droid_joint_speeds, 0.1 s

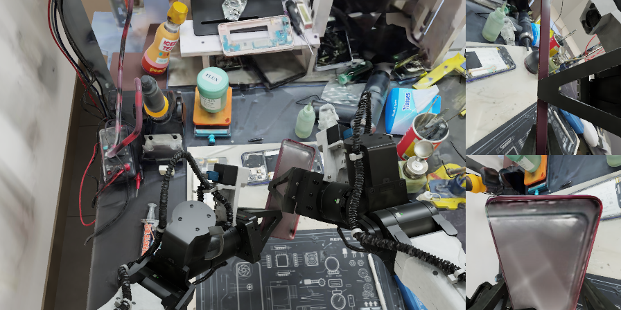R joints 11 78 53 -25 -25 30, 337 -93 150, 49 52 -70, -1 -80 -59, 72. L joints -34 88 33 33 24 -38, 301 -60 137, 47 -82 -33, -47 -55 69, 8. Camera 61 17 811, 47 -2 -88, -5 -100 0

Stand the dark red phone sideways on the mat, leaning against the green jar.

[0.00, 0.00, 0.00, 0.00, 0.00, 0.00, 0.00, 0.00, -0.02, -0.01, 0.00, 0.00, -0.01, 1.00]
